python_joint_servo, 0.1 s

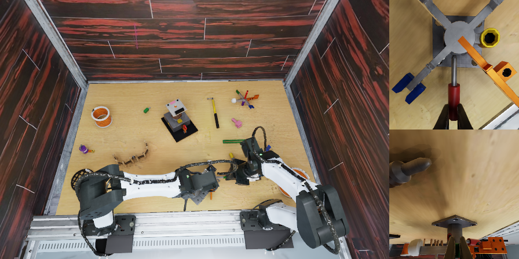R joints 17 71 31 -40 -29 111, 168 -171 46, 1 51 -86, -100 2 0, 6. L joints -75 103 64 -37 -9 -28, 119 -39 44, 20 -19 -96, -71 -70 -1, 12. Camera -108 -8 936, 50 -3 -86, -3 -100 1
right.servo_j([0.295, 1.232, 0.539, -0.690, -0.507, 1.929])
right.gripper.move(0.006)
left.servo_j([-1.308, 1.792, 1.116, -0.648, -0.151, -0.492])
left.gripper.move(0.012)

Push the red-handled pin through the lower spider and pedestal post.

right.gripper.move(0.000)
left.servo_j([-1.304, 1.807, 1.121, -0.629, -0.136, -0.481])
left.gripper.move(0.000)
